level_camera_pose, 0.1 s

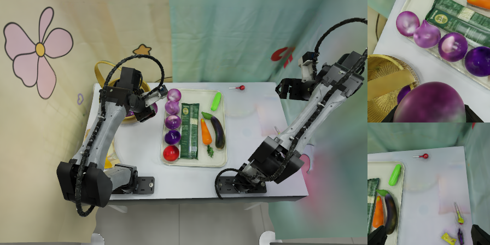R 384 570 454, -8 79 61, 100 9 1, 93. L -122 695 456, 27 87 42, 49 26 -84, 65. Camera 902, 2 87 49, 100 -2 0
R596642363492579561600509501093 L469674364527587542549526416065

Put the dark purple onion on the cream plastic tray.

L483679375517591537567518428059
